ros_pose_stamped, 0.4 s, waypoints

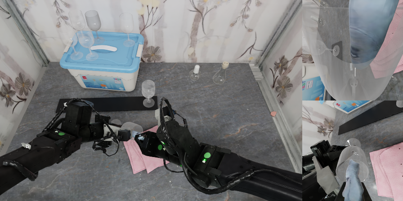R 237 39 161, 49 69 -53, 14 -67 -73, 21. L 304 119 104, 46 -61 -64, -79 5 -61, 7. Camera -6 -2 712, 58 2 -81, 2 -100 -1
right_pose: {position: {x: 0.2369, y: 0.0394, z: 0.1605}, orientation: {x: -0.875, y: 0.041, z: -0.260, w: 0.406}}
right_gripper: {position: 0.0208}
left_pose: {position: {x: 0.3040, y: 0.1194, z: 0.1044}, orientation: {x: -0.546, y: 0.724, z: -0.422, w: 0.002}}
left_gripper: {position: 0.0066}

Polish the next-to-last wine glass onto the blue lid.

right_pose: {position: {x: 0.2045, y: -0.0056, z: 0.1836}, orientation: {x: -0.846, y: 0.034, z: -0.282, w: 0.451}}
right_gripper: {position: 0.0000}
left_pose: {position: {x: 0.3035, y: 0.1192, z: 0.1053}, orientation: {x: -0.546, y: 0.723, z: -0.422, w: 0.005}}
left_gripper: {position: 0.0000}
